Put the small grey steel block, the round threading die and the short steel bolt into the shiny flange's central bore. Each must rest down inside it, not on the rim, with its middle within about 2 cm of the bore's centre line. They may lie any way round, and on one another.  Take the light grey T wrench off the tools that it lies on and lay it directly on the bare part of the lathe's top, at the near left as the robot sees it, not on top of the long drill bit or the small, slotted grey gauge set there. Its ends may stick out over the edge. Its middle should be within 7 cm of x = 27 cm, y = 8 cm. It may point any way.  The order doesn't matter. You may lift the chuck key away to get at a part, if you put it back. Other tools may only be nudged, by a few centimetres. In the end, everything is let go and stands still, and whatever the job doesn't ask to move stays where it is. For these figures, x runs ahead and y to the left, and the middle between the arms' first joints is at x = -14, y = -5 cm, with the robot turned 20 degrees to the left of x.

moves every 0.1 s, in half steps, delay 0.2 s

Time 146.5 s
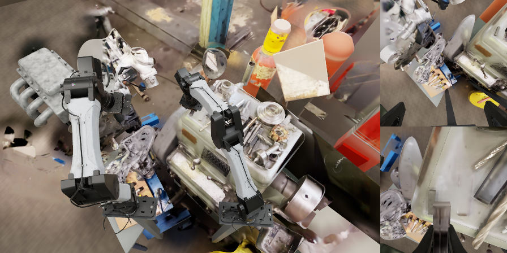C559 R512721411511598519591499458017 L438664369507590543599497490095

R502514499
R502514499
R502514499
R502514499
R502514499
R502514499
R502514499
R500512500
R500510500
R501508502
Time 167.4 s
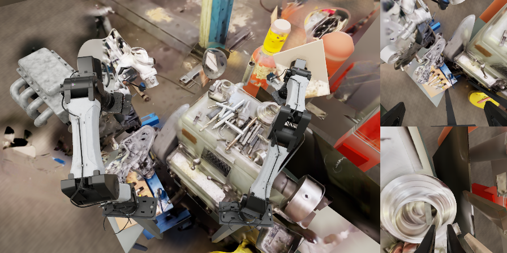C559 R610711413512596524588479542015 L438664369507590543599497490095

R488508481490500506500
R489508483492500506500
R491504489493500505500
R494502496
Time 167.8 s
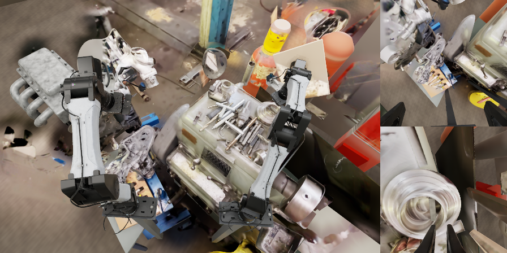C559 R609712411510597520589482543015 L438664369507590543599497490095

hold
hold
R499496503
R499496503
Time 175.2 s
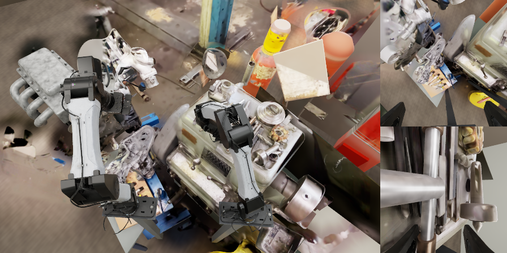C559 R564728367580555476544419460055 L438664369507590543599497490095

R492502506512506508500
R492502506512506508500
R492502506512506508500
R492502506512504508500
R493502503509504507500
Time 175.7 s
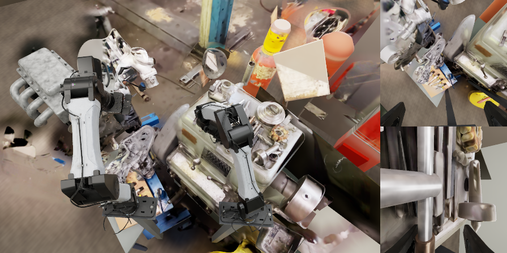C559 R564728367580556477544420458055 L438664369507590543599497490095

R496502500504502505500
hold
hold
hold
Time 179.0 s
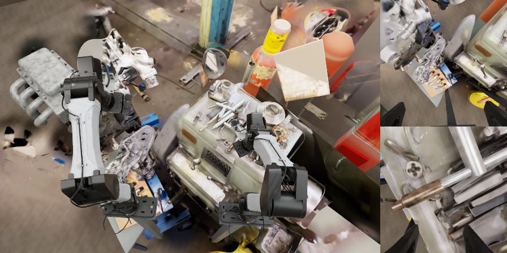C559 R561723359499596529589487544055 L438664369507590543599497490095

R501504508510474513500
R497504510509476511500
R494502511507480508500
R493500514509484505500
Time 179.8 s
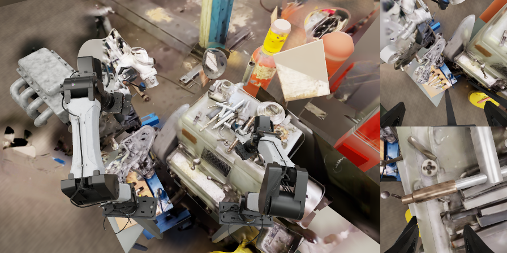C559 R561724358488594531583493556055 L438664369507590543599497490095

R498500512
R499502507
R500502504
hold
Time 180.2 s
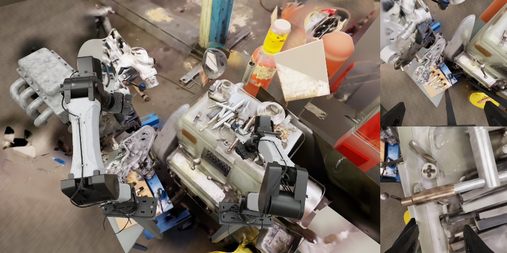C559 R560724359486594532581492558055 L438664369507590543599497490095

hold
hold
hold
R500508504497506499474
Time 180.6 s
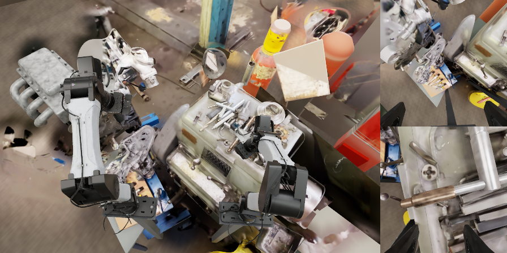C559 R560724359486594532581492558055 L438664369507590543599497490095

R497516508495510498474
R496526512493514499486
R498528516494518496500
R502520514496516495500
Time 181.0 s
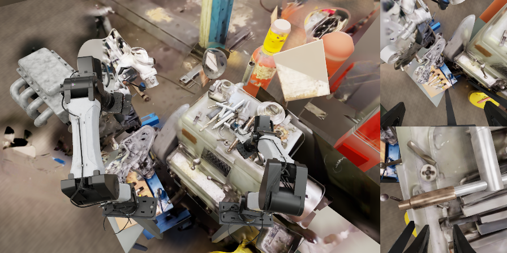C559 R560726360486594530582494557029 L438664369507590543599497490095

R502516514498512496500
R503516514500510496500
R503514512500508496500
R500514511500506496500
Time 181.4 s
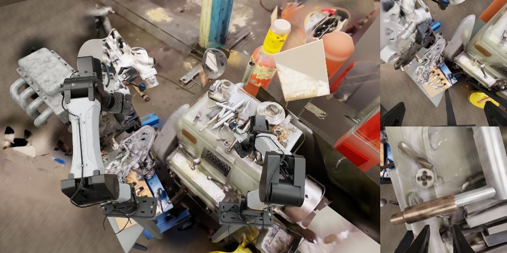C559 R559730362487595529585495553028 L438664369507590543599497490095

R499514509500504496500
R499514507
R499516507
R497516508
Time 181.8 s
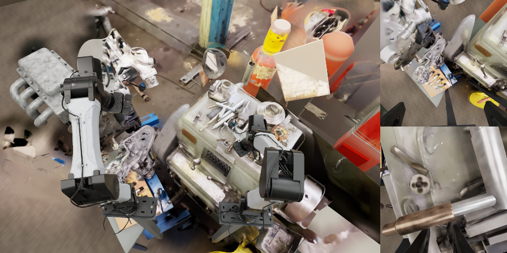C559 R559732364488595529585494552028 L438664369507590543599497490095

R497512508
R498508505
R502504504
hold
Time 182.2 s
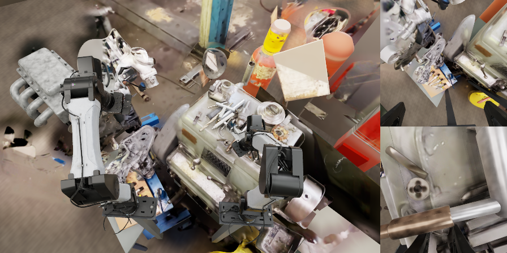C559 R558733364488595529585494552028 L438664369507590543599497490095

hold
hold
hold
hold
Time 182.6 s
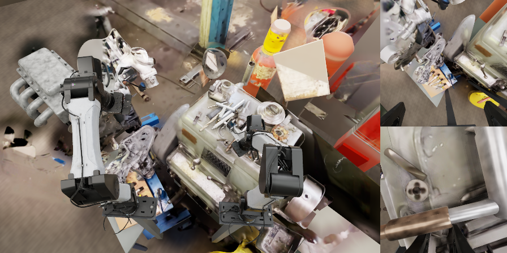C559 R558733365489595530585494552028 L438664369507590543599497490095

hold
R500502500499502498472
R500502500499502498472
R501502497499502498483
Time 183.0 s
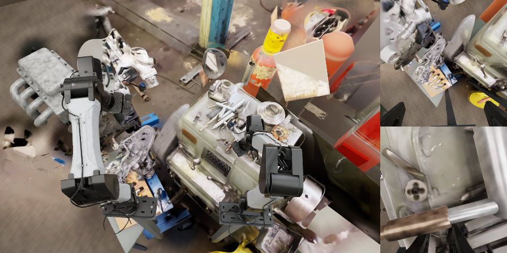C559 R558733365489595530586494551018 L438664369507590543599497490095

R501502497499500498483
R501502497499500498483
R505496491
R509488485
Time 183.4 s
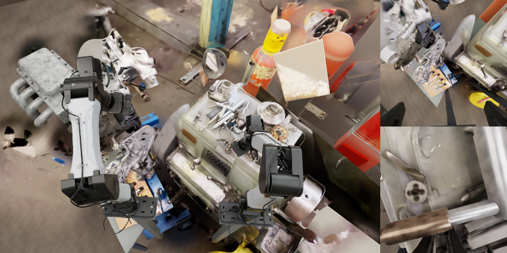C559 R558733364490595530586494550018 L438664369507590543599497490095

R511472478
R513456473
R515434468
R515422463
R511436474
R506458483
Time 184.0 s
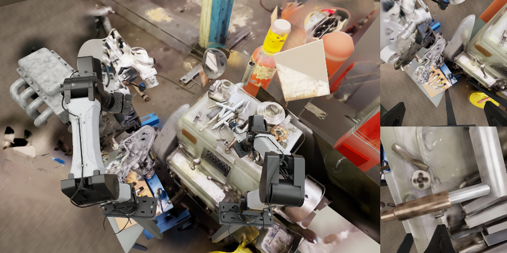C559 R560725361491595531587492549000 L438664369507590543599497490095

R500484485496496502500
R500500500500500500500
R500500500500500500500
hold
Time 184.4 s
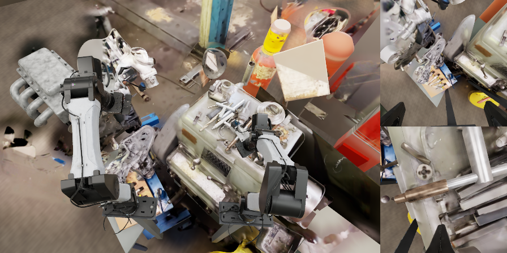C559 R561723359491595530587493550000 L438664369507590543599497490095

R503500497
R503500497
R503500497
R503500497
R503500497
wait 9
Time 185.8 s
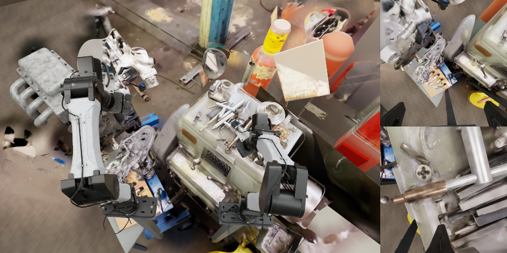C559 R561723360491595530587493549000 L438664369507590543599497490095

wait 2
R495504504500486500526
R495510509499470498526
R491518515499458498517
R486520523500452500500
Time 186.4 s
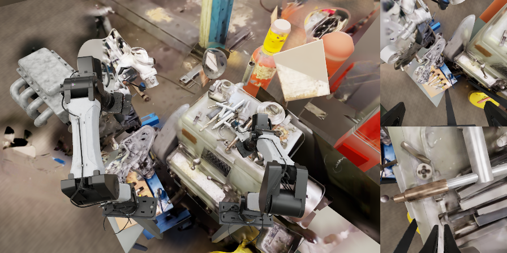C559 R561724359491595528584493553025 L438664369507590543599497490095

R484514535504452500500
R484510539507454501500
R487502536510468503500
R487500531510478503500
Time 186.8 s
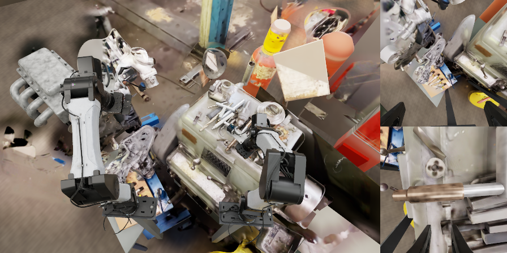C559 R559730360486597521571495570026 L438664369507590543599497490095

R487502531510488503500
R490500528508492503500
R489502526506496504500
R486502525506496504500
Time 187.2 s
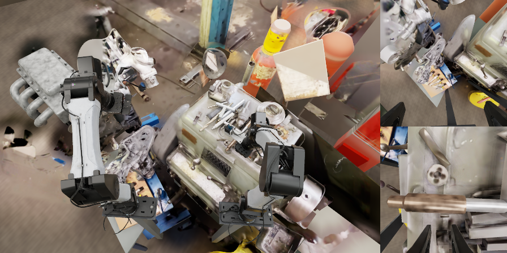C559 R559732361484596521566494575026 L438664369507590543599497490095

R485502526505496502500
R482504525505496502500
R482506525505498502500
R488504522505500502500
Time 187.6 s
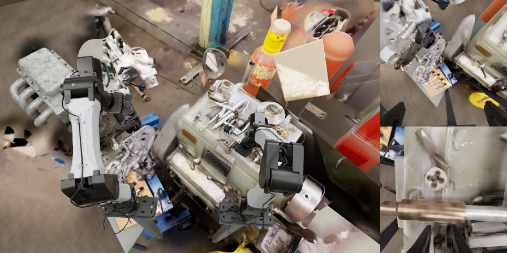C559 R558733362484596521565494576026 L438664369507590543599497490095

R490500519505500502500
R493498516
R492498512
R492498512
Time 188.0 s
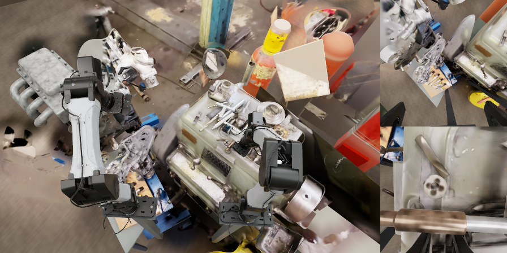C559 R557734364484596523564493576026 L438664369507590543599497490095

R491498510
R493498509
R494498507
R496498506
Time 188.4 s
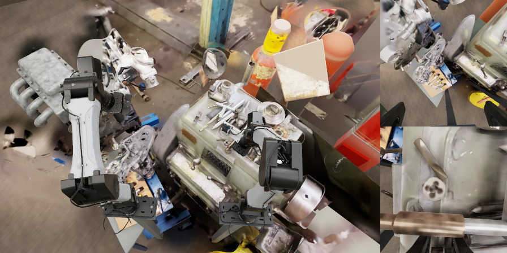C559 R556734364484596523564493576026 L438664369507590543599497490095

R496498506
R496498506
R498498505
R497498503
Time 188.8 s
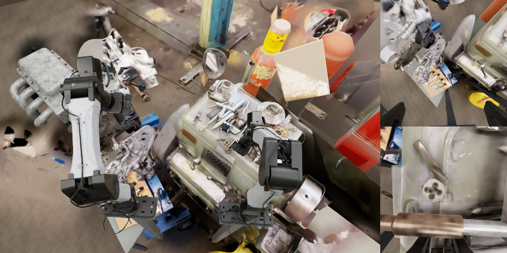C559 R556734365483596523565493576026 L438664369507590543599497490095

R497498503
R499498503
hold
hold
hold
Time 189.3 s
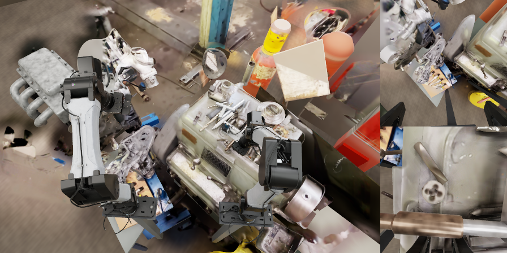C559 R556734365483596523565493576026 L438664369507590543599497490095

hold
hold
R501500502505500507500
R499498503510498513500
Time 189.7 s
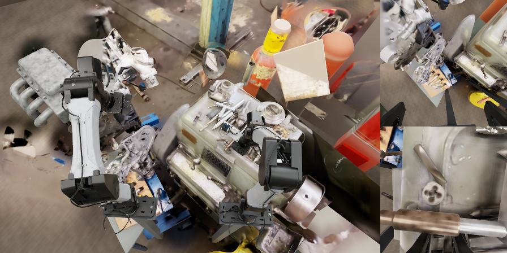C559 R556733365483596524565493576026 L438664369507590543599497490095

R497500503513498516500
R497502499513496516500
R495502493509496511500
R498500494505496507500
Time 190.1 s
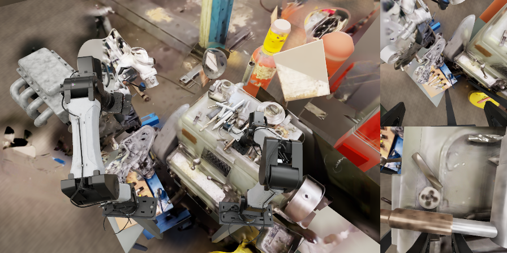C559 R555733367475592529565494576026 L438664369507590543599497490095

R498500494
R501500493
R501500493
R501500493
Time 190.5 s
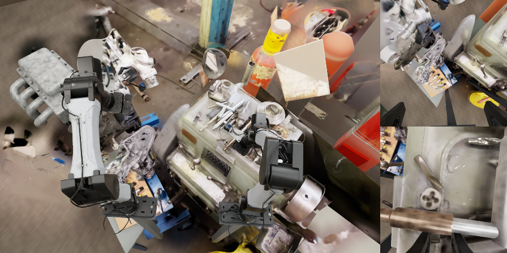C559 R555733367473592530565494576026 L438664369507590543599497490095

R500500494
R500500494
R501500493
R502500495
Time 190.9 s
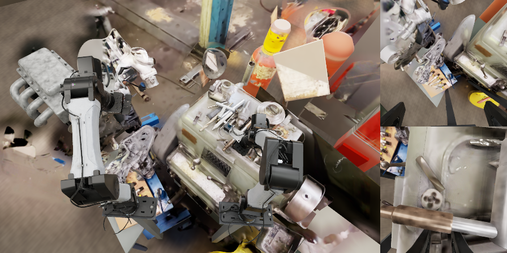C559 R555733367472591531564493577026 L438664369507590543599497490095

R502500495
R502502495
R502502495
R502502495
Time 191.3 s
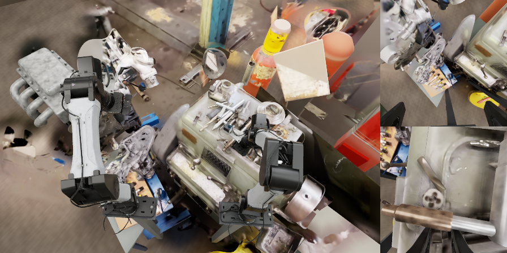C559 R555733366472591531564493577024 L438664369507590543599497490095

R502502495497502499494
R503502497497502499494
R501502497499502498488
R502502499499500498489
R501502497499500498490
R502502499499500498494
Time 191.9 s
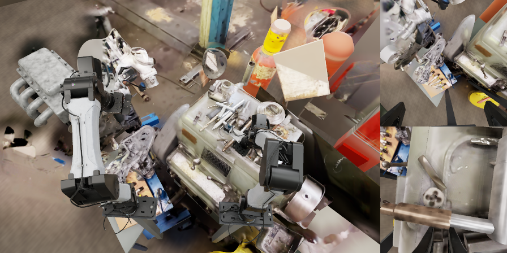C559 R555733366472591531564493577017 L438664369507590543599497490095

R502502499499500498494
R502502499499500498494
R502502499499502498504
hold
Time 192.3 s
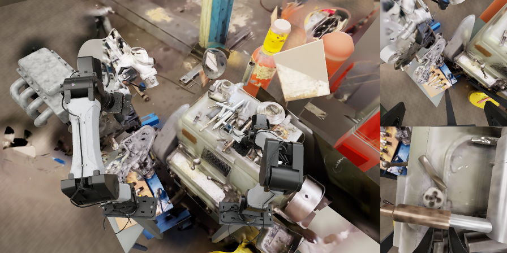C559 R555733366473591531564493577017 L438664369507590543599497490095

hold
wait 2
R505496496
R510490494
R514474486
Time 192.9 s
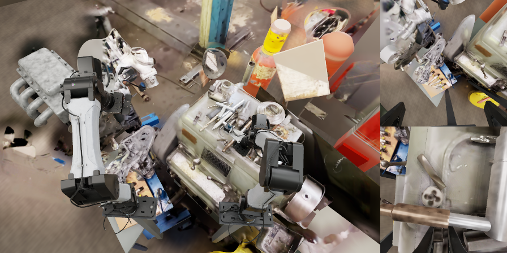C559 R555733366473591531564493576017 L438664369507590543599497490095

R515456483
R516434481
R517420478503494503500
R511436489503492503500
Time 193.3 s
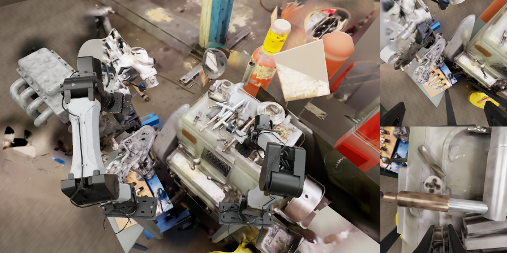C559 R559727362476592530567493574017 L438664369507590543599497490095

R500460494502492506500
R488484498500490506500
R486488503500492506500
R489486509505492507500
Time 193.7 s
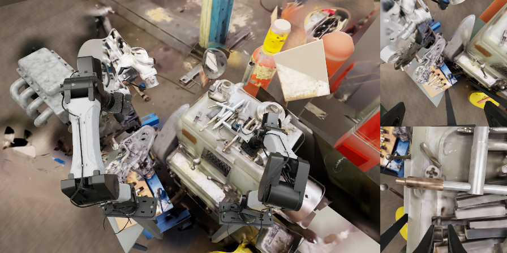C559 R561723360476593530567493574017 L438664369507590543599497490095

R490486513505494507500
R490486513507494506500
R494490511504496505500
R496496506
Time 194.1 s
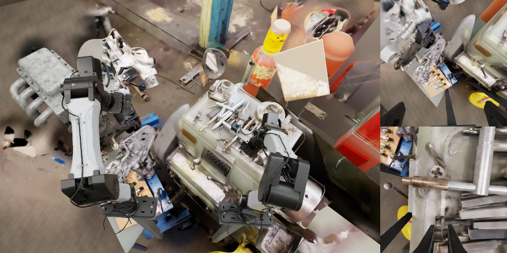C559 R560721360474592530565493576017 L438664369507590543599497490095

hold
hold
hold
hold
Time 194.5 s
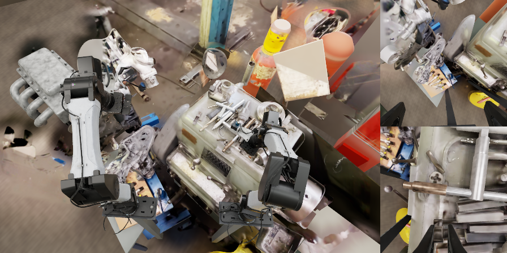C559 R560721361472591531564493576017 L438664369507590543599497490095

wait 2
R522470523502494495500
R544438549505488491500
R560440566509484490500
R560464562507482491500
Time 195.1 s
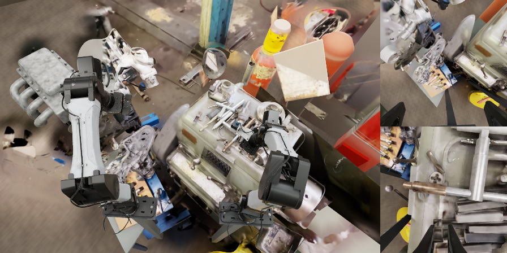C559 R562717365473591531563492578017 L438664369507590543599497490095

R551496546501480491500
R530508525496484495500
R533504532501484493500
R541500542504484494500
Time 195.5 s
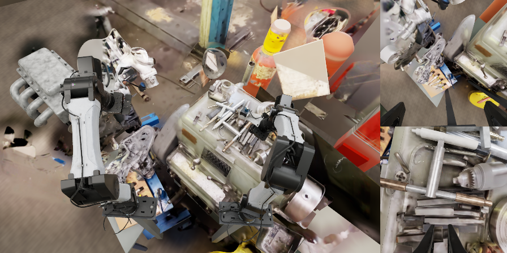C559 R572712376475591533557486581017 L438664369507590543599497490095

R554500558505482491500
R541502542504486494500
R535502538504484494500
R538502541504484494500
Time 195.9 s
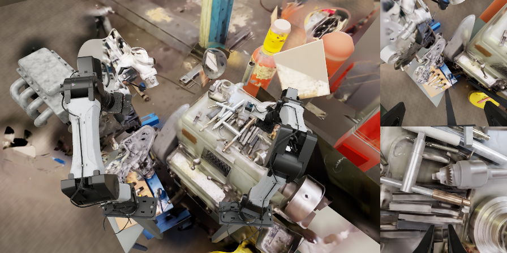C559 R580712385476591534550481584017 L438664369507590543599497490095

R551502557505482491500
R540504540502486495500
R537506537502486495500
R537504539502484495500
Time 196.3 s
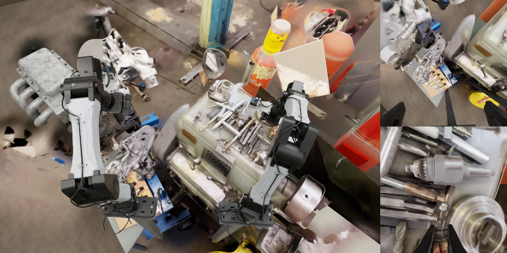C559 R588712394477591536543476587017 L438664369507590543599497490095

R548504554503484492500
R537508537500488496500
R534518531498488496500
R530524527498488496500
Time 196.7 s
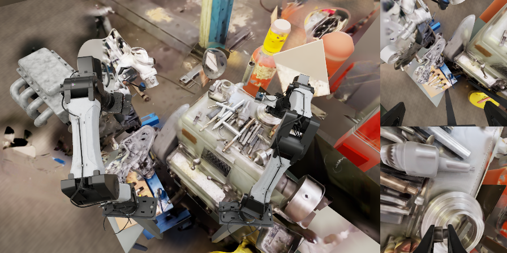C559 R595711402479590538536471589017 L438664369507590543599497490095

R533526534498488496500
R531528528499490498500
R519520516497492499500
R507524501498494501500
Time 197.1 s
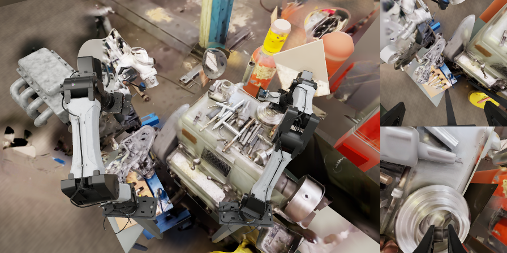C559 R601714409479590538530469590017 L438664369507590543599497490095

R498528494
R498532494
R498538494
R498536496
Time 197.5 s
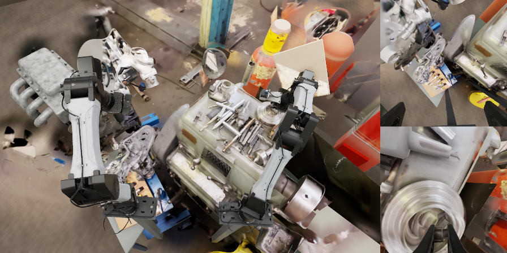C559 R601716409478590538528469591017 L438664369507590543599497490095

R498538496
R498540496
R498538496
R498534496
